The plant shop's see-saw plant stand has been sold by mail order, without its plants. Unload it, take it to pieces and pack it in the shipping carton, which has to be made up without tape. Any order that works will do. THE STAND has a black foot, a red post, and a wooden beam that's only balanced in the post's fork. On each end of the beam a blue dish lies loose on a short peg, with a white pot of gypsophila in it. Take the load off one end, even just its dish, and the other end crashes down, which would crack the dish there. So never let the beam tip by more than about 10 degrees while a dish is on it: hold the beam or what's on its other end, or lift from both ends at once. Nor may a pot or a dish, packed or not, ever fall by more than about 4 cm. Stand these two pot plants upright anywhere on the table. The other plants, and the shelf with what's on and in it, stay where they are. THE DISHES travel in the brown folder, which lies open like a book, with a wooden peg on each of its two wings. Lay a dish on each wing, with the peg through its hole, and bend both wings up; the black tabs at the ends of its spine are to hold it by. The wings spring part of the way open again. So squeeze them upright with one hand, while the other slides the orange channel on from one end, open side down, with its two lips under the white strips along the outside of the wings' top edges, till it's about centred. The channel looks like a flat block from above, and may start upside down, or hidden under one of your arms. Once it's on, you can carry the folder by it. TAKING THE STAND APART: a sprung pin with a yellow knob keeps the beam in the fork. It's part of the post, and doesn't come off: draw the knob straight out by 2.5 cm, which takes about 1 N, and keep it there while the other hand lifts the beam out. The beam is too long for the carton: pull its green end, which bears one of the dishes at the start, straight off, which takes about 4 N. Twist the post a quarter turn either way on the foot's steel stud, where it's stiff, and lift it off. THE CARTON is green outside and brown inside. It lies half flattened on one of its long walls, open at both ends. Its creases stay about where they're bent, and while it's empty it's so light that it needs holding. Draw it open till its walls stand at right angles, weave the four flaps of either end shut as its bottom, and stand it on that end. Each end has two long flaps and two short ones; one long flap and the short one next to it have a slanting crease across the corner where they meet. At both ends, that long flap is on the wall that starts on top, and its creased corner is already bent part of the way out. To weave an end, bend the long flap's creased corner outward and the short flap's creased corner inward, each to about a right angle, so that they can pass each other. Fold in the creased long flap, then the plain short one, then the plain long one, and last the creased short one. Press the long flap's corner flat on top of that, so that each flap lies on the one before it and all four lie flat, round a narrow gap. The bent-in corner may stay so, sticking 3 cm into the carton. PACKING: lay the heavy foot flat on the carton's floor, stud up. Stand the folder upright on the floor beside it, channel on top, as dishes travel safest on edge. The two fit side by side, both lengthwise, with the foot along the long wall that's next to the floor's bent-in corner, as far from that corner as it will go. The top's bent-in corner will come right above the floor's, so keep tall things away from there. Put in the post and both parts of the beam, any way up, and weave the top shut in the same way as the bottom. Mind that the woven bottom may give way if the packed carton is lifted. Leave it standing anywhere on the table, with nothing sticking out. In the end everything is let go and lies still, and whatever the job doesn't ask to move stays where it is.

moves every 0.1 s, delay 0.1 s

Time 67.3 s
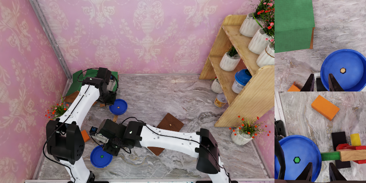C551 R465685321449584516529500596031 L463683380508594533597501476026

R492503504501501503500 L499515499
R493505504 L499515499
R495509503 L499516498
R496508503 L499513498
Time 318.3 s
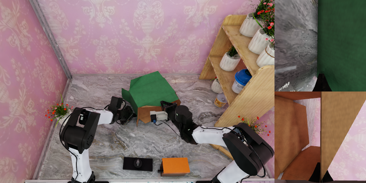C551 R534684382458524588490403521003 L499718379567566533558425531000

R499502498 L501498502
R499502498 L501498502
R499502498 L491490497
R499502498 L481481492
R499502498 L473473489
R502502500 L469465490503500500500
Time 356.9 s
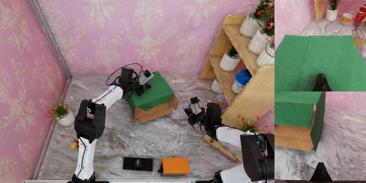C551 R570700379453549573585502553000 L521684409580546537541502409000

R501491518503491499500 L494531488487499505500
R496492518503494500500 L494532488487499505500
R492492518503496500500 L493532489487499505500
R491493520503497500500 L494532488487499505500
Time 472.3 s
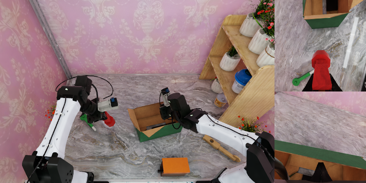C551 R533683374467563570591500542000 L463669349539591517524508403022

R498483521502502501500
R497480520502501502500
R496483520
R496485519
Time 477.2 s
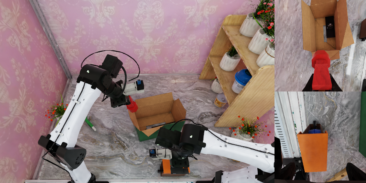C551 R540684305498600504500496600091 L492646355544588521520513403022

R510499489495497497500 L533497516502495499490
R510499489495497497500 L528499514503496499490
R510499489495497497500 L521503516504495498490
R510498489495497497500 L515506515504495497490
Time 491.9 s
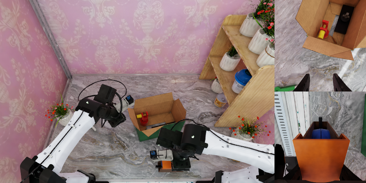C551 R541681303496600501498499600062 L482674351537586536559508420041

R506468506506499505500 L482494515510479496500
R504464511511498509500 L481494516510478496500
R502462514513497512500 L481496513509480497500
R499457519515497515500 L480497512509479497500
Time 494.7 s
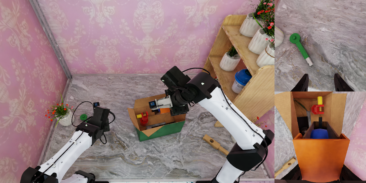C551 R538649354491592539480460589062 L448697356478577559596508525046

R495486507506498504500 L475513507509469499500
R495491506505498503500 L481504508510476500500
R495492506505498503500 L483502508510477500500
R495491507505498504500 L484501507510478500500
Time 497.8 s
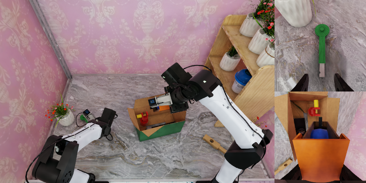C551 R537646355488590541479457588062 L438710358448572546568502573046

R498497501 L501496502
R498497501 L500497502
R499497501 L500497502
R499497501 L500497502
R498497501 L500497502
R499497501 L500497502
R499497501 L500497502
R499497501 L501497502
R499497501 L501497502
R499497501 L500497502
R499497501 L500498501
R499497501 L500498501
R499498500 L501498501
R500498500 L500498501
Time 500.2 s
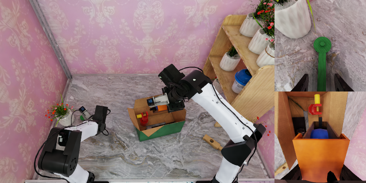C551 R536657361491593536478463590062 L428715366447570547567501574046

R499540508490499496500 L501515501497504498500
R499541507490498496500 L503511498497504498500
R499542506489498496500 L503511496497503498500
R499542506489498496500 L502511495497503498500
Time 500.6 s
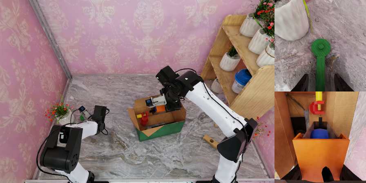C551 R536666365493595530477469592062 L428716368447570548568500574046

R500542505488499496500 L502511495497503498500
R501543503487499496500 L502512494496503498500
R503544501486499495500 L502511495496502498500
R504544499486499495500 L502511495496502498500
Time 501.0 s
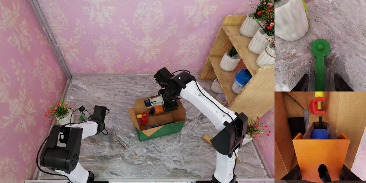C551 R536677370495597523477477594062 L428716368448570549568500573046

R505544497486499495500 L502511495496502498500
R505541495486499495500 L502511495496502498500
R505538493486499495500 L502511495496502498500
R504530490488499496500 L502511495496502498500
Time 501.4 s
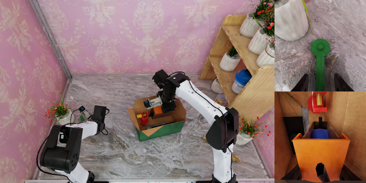C551 R536686373497599516477484596062 L428716368448570549568500573046

R505527489489499496500 L502510495497502499500
R505523488490499497500 L501507495497502499500
R506525487489499496500 L501504497
R506525486489499496500 L501502499
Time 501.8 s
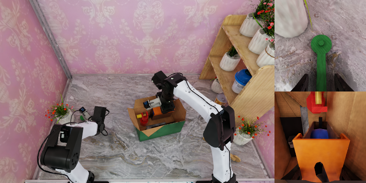C551 R536689374497599515476485596062 L428718367449572548569501572046

R506526486489499495500
R506525486489499496500
R507524486489499496500
R507525486488499496500
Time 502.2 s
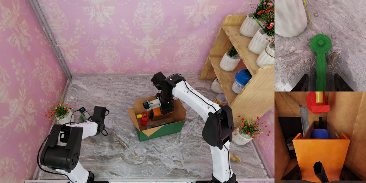C551 R535692375497599512476487596062 L428718367450572548569501572046

R507525486489500495500
R507522486490500495500
R507519486491500496500
R507518486491500496500
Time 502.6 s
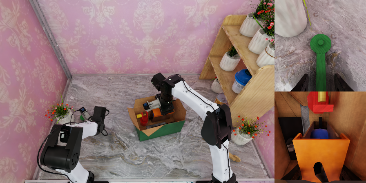C551 R536694375498599511476489596062 L428719367450572547569501572046

R507518486491500496500
R507518486491500496500
R507517486491500496500
R507518486491500496500
R507517486491500496500
R507517487491500496500
R507517487491500496500
R507517487491500496500
R507517487491500496500
R507517487491500496500
R507516487492500496500
R506514489493500497500
R506513489493500497500
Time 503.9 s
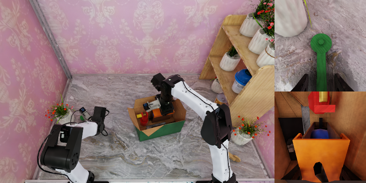C551 R536695374498600510475490596062 L428719367450572547569501572046

R505513489493500497500 L500500500501500500461
R506513489493500497500 L500500500501500500461
R506513490493500497500 L500500500501500500481
R505513489493500497500 L500499500500500501492
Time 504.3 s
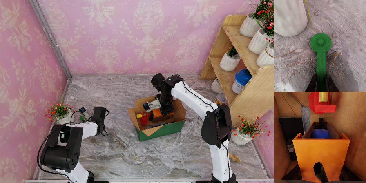C551 R536695374498600510475490596062 L428719366450572548570501572015

R505513490493500497500 L500499500500500501492
R506513490493500497500 L500499500500500500492
R505513490493500497500
R505513490493500497500
R506513490493500497500
R505513490493500497500
R505513490493500497500
R505513490493500497500
R505513490493500497500
R505513490493500497500
R505512490494500497514
R505510491494500497500
R504508493496500498507
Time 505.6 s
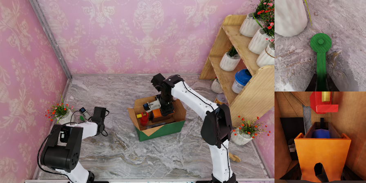C551 R536695373498600507475492597070 L428719366450572548570501572016

R502503498
R501495497500500499500 L500497500
R501486496501500500500 L500494500
R501477495502500500500 L500487500
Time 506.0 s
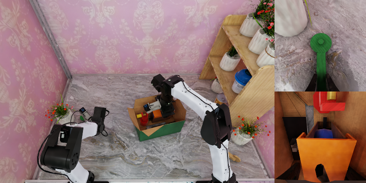C551 R536696373499600506475494597073 L428719366450572548570501572016

R500468493503500500500 L500480501
R501459491505500501500 L503468503501501500490
R503454487506500501500 L506459506502503500490
R508446483509501501500 L513460505502509500490
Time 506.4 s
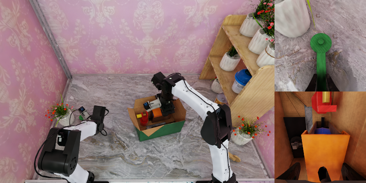C551 R536692373498600508475492596073 L428714365450573546570502572016

R509437481513501502500 L520467502500514501490
R507441483513501503500 L521479499498514501490
R508443482514501503500 L527479500497518501490
R511448481513502503500 L531475501497521501490
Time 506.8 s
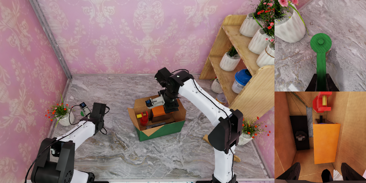C551 R538675370494598520475479595073 L433706365456574551578504562016

R520456477509509505500 L537467502499525501490
R529460474505515508500 L539463503499526500490
R525471479503513507500 L528472503500519500490
R529482479501514507500 L525476502499517500490
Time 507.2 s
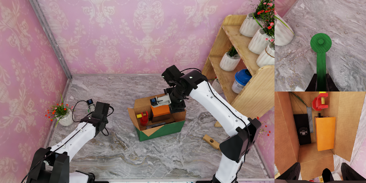C551 R543666364491596526482473595073 L443698364467574558589505544016

R531492477499514508500 L525478500498517501490
R534496474498515509500 L528474501499518500490
R534493475501514511492 L529469502501518500490
R532494476502513512492 L529468502501518499490
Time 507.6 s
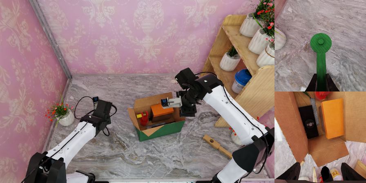C551 R556667357490597524500476597069 L451692364477577560596508527016

R531498476502512512500 L529469500500519500490
R530501478502511511500 L530469500500519500490
R529504479502510510500 L530469499500519499490
R529505479502509510500 L530469499500519499490
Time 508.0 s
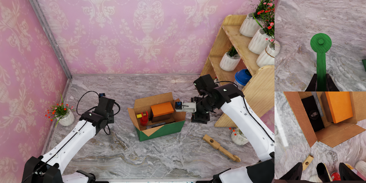C551 R569670350486596524516479596066 L459685363488578561599509509016

R517500485503505508500 L522476500501514499490
R517501485503504507493 L522476499501514499490
R519504484503504507493 L524475499500515499490
R526510479502505507500 L529470499500517499490
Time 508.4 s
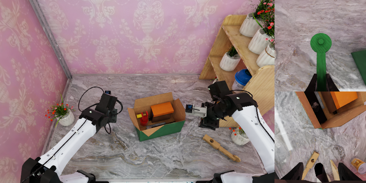C551 R578673345482595524527481594059 L464680362495580560599510495016

R518504484503503506500 L523475502502513498490
R515504485503502506500 L523480500500514499490
R517507484503502506500 L524483499498515500490
R525514480502504507500 L529477499499518499490
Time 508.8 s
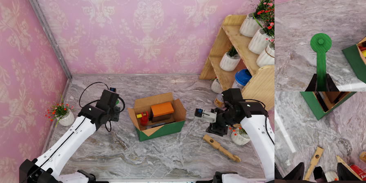C551 R587678340480595525536483592059 L470674361503580559598509482016

R516508484503502505500 L525479501501514498490
R514507486503501505493 L523481500500514499490
R515509485503501506493 L525482499499515499490
R524515481502504507500 L529478500499518499490
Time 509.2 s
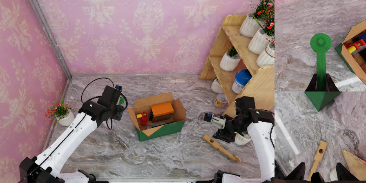C551 R595682336478594526543486589054 L475670361510581558595509470016

R515510485502501505500 L524482500500514498490
R512511486503500505495 L524483499500514499490
R513513486503500505495 L525484498499516499490
R521519482502504507500 L529480499499518499490
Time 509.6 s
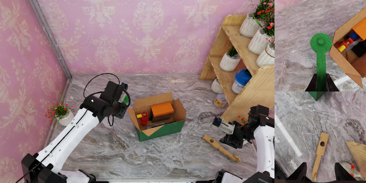C551 R604688331476593528551488585049 L481665360517582554590509458016

R513513488502501505500 L524483500500514498490
R511515490502501506500 L524485498500515498490
R513518489502502506500 L525486497499516499490
R519524485501506507500 L529484498499518498490
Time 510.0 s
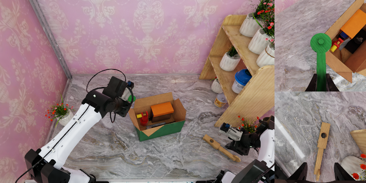C551 R611694326473592529558491581048 L487662360524584550583509446016

R512517490501503505500 L524486499500514498490
R510518492501503505500 L524488497499515498490
R511522493501506507500 L525488496499517498490
R513528490500509509500 L529486498499519498490
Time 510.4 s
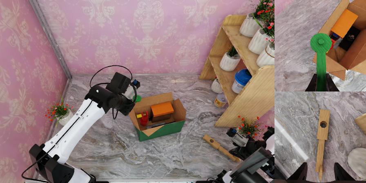C551 R619703321469590530566497575048 L493658359530585543574508433016

R508518494501506506500 L533488497499522498490
R501506500502501502500 L536489496498525498490
R497497503503499500500 L538494494497528498490
R494496502 L538497494496529498490
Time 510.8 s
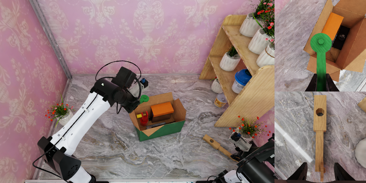C551 R623709319468589531571501570048 L500656359537586536561507421016

R493496501 L535502493496529498490
R492496501 L532504492497527498490
R492496501 L527504492497523498490
R491496500 L523503493498519497490
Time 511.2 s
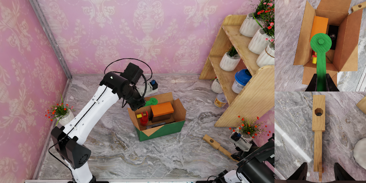C551 R623709320468589532571500570048 L509659359543588520538503407016

R491496500 L520501495499516496490
R491496500 L518502495499514496490
R491496500 L518501496499513496490
R491496500 L519501497499512496490
